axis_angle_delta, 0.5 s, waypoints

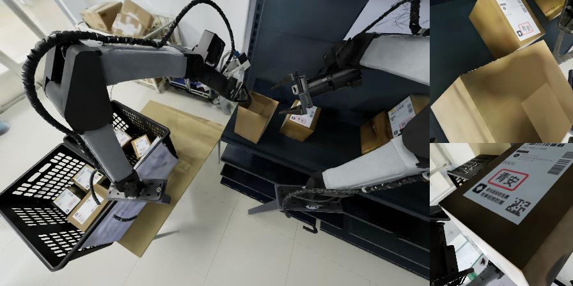R 290 -195 193, 8 80 -60, -60 -44 -67, 89. L 313 -72 181, -2 -82 -57, -78 -34 52, 90. Camera -84 -4 552, 48 5 -88, 5 -100 -3

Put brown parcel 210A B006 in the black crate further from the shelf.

right position: 0.0 0.0 0.0; rotation: 0.43 0.27 0.86 0.2; gripper: 8.9
left position: -0.1 0.0 0.3; rotation: -0.92 -0.40 0.02 0.3; gripper: 9.0
